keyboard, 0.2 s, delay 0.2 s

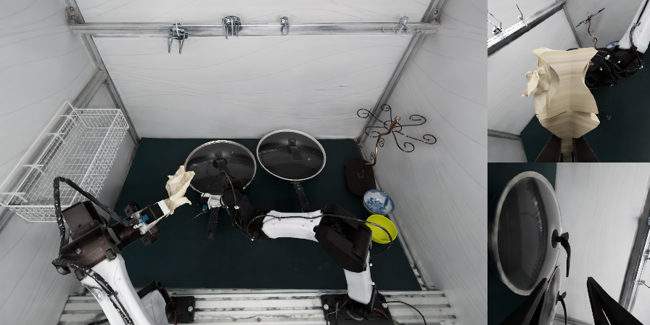R -49 700 503, -26 20 94, -7 -98 19, 57. L -187 543 306, 66 26 71, 53 51 -68, 9. Camera 883, 1 76 65, 100 -1 0

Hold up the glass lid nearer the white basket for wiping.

R> a5 f3 w15 x1 L> x9
